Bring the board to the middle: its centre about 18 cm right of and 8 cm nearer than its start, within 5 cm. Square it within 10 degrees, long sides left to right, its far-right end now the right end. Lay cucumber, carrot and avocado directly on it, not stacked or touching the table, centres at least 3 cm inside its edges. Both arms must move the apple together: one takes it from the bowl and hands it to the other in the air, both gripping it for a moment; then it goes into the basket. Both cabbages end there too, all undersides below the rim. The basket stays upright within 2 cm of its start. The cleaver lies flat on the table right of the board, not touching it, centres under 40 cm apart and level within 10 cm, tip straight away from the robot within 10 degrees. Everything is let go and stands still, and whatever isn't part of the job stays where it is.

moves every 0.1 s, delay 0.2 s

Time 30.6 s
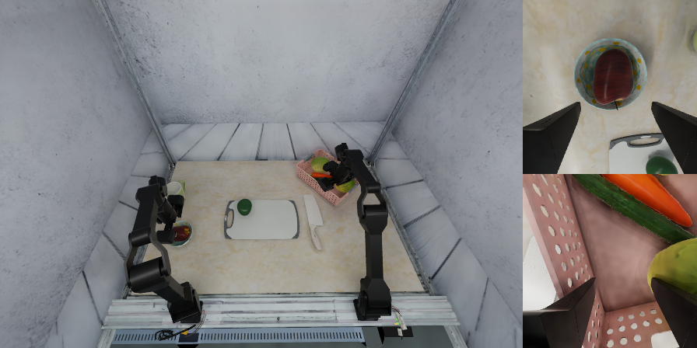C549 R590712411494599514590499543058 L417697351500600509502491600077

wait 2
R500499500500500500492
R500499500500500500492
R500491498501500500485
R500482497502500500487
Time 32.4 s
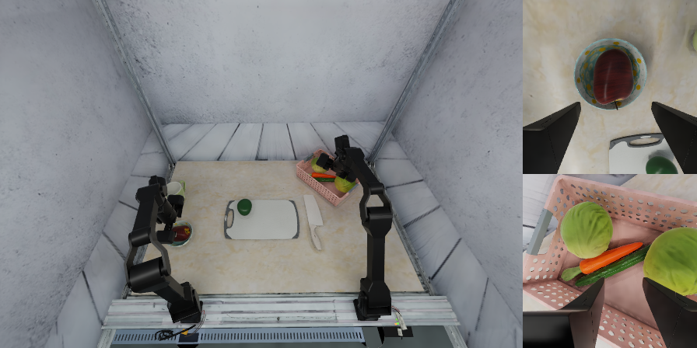C549 R589698425504588547582524448040 L417697351500600509502491600077

R500497507507520512500
R500497507505513509500
R499498504503506504500
hold
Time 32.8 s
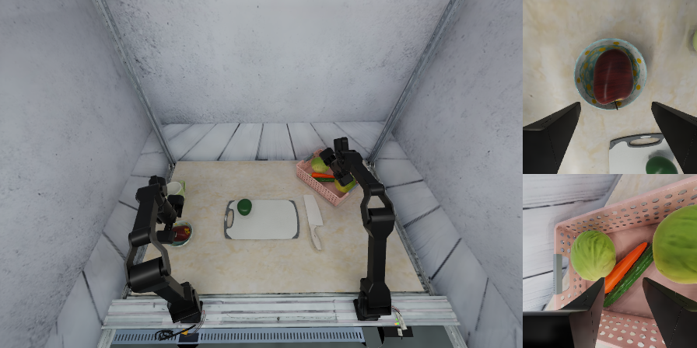C549 R588697428507583556553545428040 L417697351500600509502491600077

hold
hold
hold
hold
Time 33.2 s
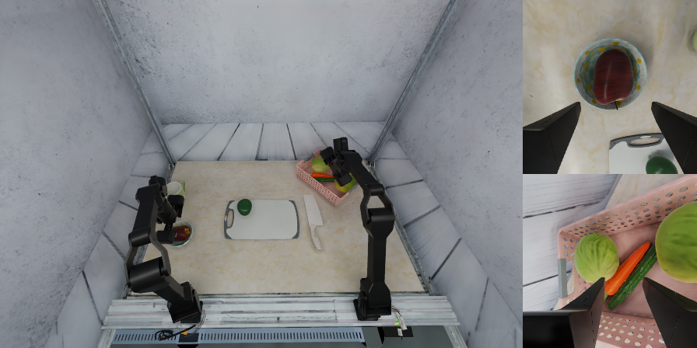C549 R588697429507582557549547427040 L417697351500600509502491600077

R501504500497503501495
R501509500495506503495
R499523502492508504500
R497535503490507505500
R498537503490504504500
R497536502492501502500
